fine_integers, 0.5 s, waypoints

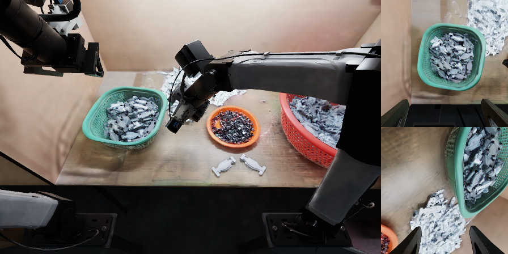R 321 31 140, 30 46 -83, 32 77 54, 62. L 275 250 314, 45 0 -89, -2 -100 -1, 92. Camera -80 -4 568, 61 0 -79, 0 -100 0
32071,3091,13987,5961,27610,7895,6219,27491,25027,31445,-30522,270,-7312,9220

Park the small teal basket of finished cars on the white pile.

34452,10360,7088,3032,27747,8249,6134,27495,25027,31451,-30521,270,-7316,9220
